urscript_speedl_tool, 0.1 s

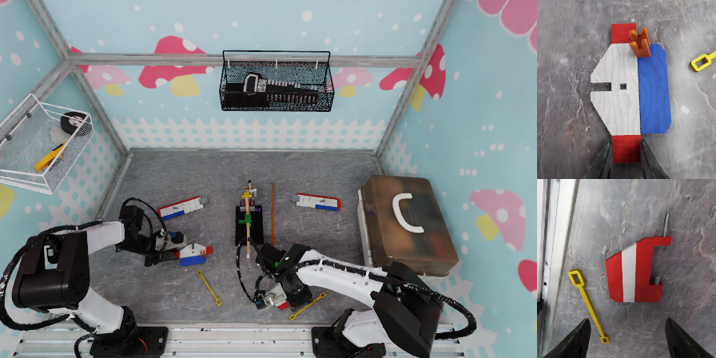R 82 839 237, 8 100 2, -43 1 90, 68. L -308 869 370, 57 82 10, 17 1 -99, 25. Camera 883, 1 78 63, 100 -1 0

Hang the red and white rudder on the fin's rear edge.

speedl(in_tool([0.000, 0.000, 0.000, 0.02, 0.00, 0.01]), a=5) # right
rq_move(80) # right
speedl(in_tool([0.000, 0.000, 0.000, 0.00, 0.00, 0.00]), a=5) # left
rq_move(221) # left
